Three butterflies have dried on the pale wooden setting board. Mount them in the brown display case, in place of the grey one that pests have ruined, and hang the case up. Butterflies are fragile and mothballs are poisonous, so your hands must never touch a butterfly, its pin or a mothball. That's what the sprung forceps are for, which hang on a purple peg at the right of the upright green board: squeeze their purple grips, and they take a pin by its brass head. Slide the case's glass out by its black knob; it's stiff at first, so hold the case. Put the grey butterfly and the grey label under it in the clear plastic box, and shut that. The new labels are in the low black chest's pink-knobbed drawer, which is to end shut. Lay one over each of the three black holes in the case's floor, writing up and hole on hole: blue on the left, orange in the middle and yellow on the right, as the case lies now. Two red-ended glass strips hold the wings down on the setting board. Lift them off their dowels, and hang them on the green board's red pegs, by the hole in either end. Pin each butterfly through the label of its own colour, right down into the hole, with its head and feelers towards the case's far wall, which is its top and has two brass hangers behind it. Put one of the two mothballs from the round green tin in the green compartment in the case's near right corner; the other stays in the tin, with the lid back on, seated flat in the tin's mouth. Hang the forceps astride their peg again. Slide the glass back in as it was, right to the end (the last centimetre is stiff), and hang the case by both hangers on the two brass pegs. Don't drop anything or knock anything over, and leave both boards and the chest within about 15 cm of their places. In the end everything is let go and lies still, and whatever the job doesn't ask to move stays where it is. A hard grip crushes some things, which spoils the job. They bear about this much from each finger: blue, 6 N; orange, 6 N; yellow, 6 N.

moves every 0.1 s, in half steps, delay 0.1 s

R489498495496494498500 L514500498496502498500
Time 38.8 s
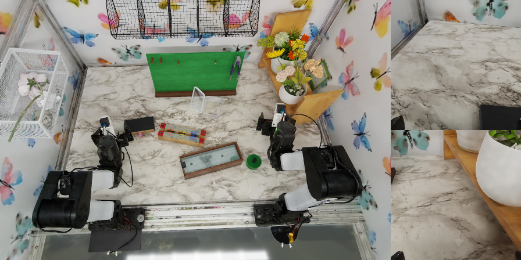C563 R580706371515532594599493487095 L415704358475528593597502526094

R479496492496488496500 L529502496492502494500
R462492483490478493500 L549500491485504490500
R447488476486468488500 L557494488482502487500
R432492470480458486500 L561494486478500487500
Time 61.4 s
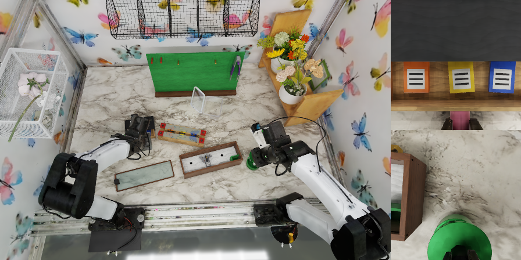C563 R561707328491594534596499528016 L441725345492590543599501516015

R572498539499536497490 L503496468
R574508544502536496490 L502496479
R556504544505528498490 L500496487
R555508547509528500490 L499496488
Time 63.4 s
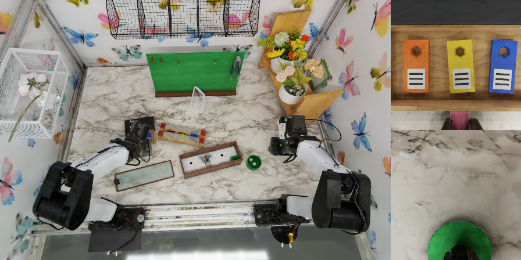C563 R583723340503594533600500492016 L441724341492591541599501516015

hold
hold
hold
R502502501500502500523 L501498503500502500515
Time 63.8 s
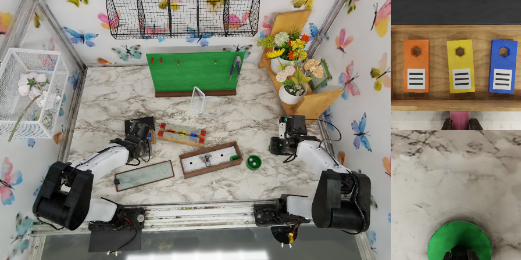C563 R583723340503594534600500491016 L441724341492591541599501516015

R502500501500502500523 L501498503500502500515
R502488501500502500518 L501486503500502500510
R501474498 L504472502
R500446500 L504448502
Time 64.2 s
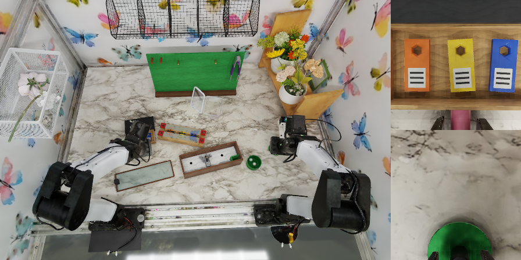C563 R583723340503594533600500490037 L441723341492591541599501516028

R498416504501498498500 L504428504
R488394510510488494500 L507424508497492492500
R477392506513478488500 L509432509493482487500
R457410505512468486500 L514458512487472482500
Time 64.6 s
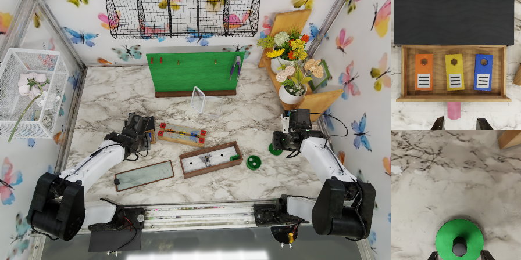C563 R581708343503592539600499495037 L443709345495590544598496519028

R445424512511460483500 L517478511481466479500
R458446512508468484500 L512502504479470483500
R463450529508478488517 L510512503479470485500
R465450543506488492517 L509512504481470484500
